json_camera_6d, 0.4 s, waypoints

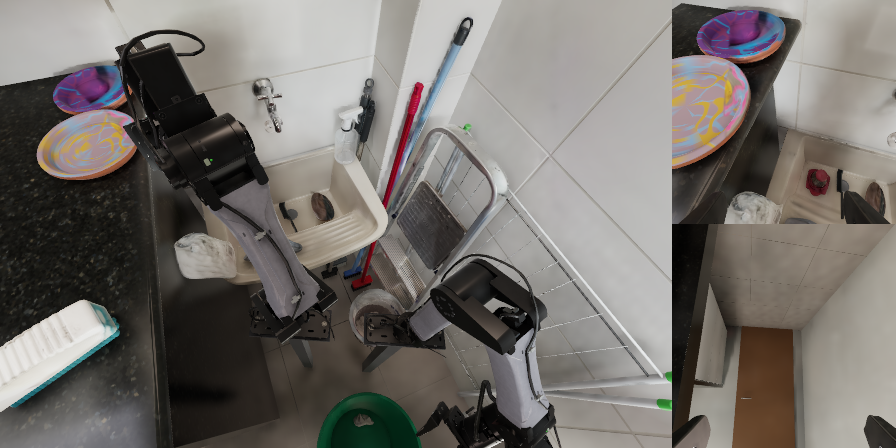R 210 480 637, -62 69 38, 55 73 -41, 91. L -260 -153 489, -56 -34 76, 78 -53 33, 69. Camera 1055, 2 -51 -86
{"right": {"position": [0.210, 0.480, 0.637], "rotation": [0.558, 0.050, 0.828, 0.549, 0.726, -0.414], "gripper": 0.091}, "left": {"position": [-0.260, -0.153, 0.489], "rotation": [-0.286, -0.776, -0.563, 0.779, -0.530, 0.334], "gripper": 0.069}}

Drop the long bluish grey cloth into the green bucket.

{"right": {"position": [0.327, 0.393, 0.684], "rotation": [0.564, -0.393, 0.726, 0.782, 0.537, -0.317], "gripper": 0.092}, "left": {"position": [-0.260, -0.153, 0.489], "rotation": [-0.285, -0.776, -0.563, 0.780, -0.529, 0.335], "gripper": 0.069}}
